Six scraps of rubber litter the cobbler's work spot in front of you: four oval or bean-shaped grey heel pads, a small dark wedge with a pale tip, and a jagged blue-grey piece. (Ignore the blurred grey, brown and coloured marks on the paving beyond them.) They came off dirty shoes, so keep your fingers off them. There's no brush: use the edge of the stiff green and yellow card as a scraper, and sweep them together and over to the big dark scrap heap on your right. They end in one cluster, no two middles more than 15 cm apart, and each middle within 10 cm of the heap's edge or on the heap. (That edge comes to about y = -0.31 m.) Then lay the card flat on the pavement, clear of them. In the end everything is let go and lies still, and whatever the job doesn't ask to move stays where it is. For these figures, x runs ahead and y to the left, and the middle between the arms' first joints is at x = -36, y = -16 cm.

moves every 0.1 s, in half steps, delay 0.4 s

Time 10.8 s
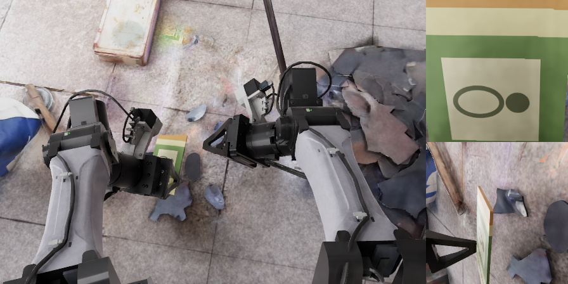C569 R498670311423562516562578497032 L475684299546588513588456481070

R457528524502504514500 L510488508495490485490
R463532521502504510500 L510488508498492486490
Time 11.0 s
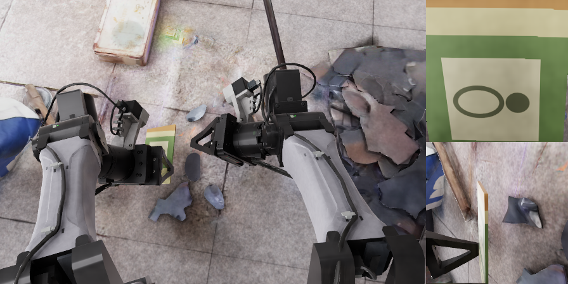C569 R493671312421559517560580498032 L473682303548586516588453493070

R460538517501502508500 L507488507498494486490
R472534513501502506500 L507490507498494490490
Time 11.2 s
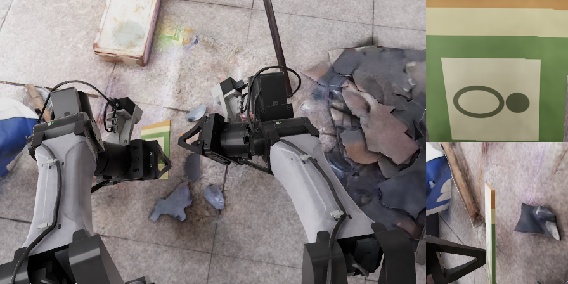C569 R487672313420557518557582499032 L472682304549586517587451497070

R480534514 L505494505499496494490
R484534515 L504496501
